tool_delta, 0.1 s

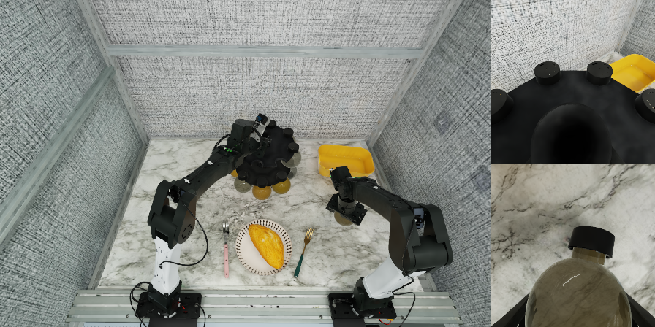R 388 831 422, 29 95 11, 76 -16 -63, 79. L 76 644 645, 58 40 71, 78 -1 -63, 37. Camera 888, 0 77 63, 100 0 0

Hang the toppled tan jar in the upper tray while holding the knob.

R481499493498502505494 L499499499507501496494
